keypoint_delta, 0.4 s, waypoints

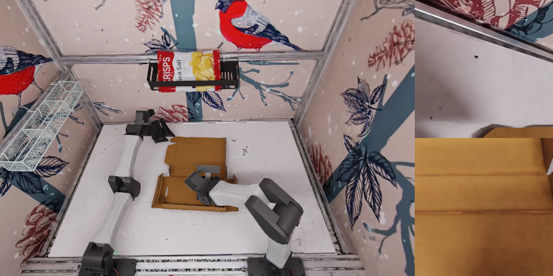R -13 873 409, 4 78 63, 100 1 -6, 41. L -219 857 733, 54 63 56, 77 -64 -1, 54. Camera 887, -1 76 65, 100 2 0

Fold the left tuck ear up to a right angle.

R504504497499507494508504494 L499497502508499492501505494
